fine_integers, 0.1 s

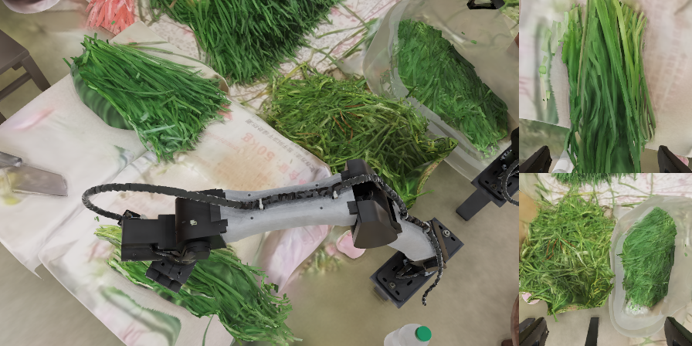R 277 -224 308, 46 -2 -89, 0 -100 2, 93. L 300 571 139, 29 13 -95, 42 -91 1, 87. Camera 18 606 941, 35 -29 -89, -65 -76 0
27709,-22388,30773,30349,12,7340,9320,29969,57060,13850,-29688,-6495,-4868,8673

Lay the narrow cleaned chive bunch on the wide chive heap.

27714,-22383,30786,30347,15,7351,9320,29529,56247,15639,-29680,-6374,-4885,8794
